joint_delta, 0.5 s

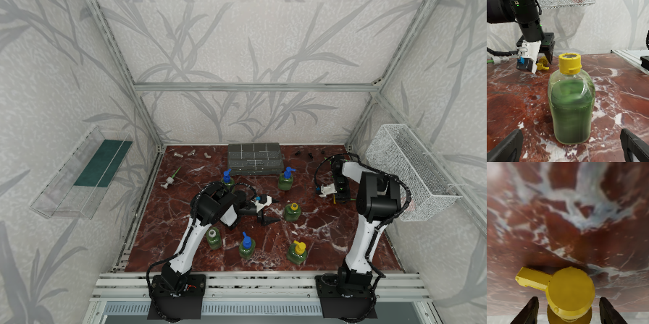R joints -7 122 83 -53 24 -85, 369 -418 21, -7 -40 -91, 98 -19 1, 50. L joints -38 136 51 81 55 5, 285 -85 58, -4 -100 -4, -100 4 -1, 83. Camera -115 56 886, 64 1 -77, 1 -100 -1

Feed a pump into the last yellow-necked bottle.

R500502503497500505450 L500500500499500500499
